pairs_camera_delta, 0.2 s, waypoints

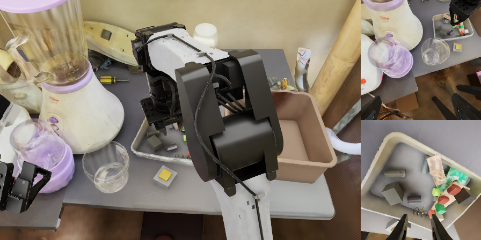R -19 18 740, 8 60 80, 94 -31 14, 33. L -254 76 513, 23 0 97, 94 25 -22, 94. Camera 665, 0 -62 -78

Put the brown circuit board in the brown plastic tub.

R: position x=+4 y=-20 z=+12 rotation rx=-0.4 ry=-8.2 rz=-11.2 grip=-4 | L: position x=+0 y=+0 z=+0 rotation rx=+0.0 ry=+0.0 rz=+0.0 grip=+1
